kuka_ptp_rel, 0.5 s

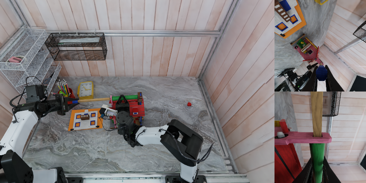R joints 58 104 54 52 52 -91, 361 9 233, 100 8 2, -2 0 100, 22. L joints 13 77 62 -38 50 -82, 341 248 237, 56 -66 -50, 71 6 71, 20. Camera -124 -62 877, 64 -1 -77, -1 -100 0

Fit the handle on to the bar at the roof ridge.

R: GRIP(10.3)
L: PTP_REL {A1 -1.97, A2 -0.89, A3 -1.22, A4 2.09, A5 -1.23, A6 -2.29}
L: GRIP(17.3)
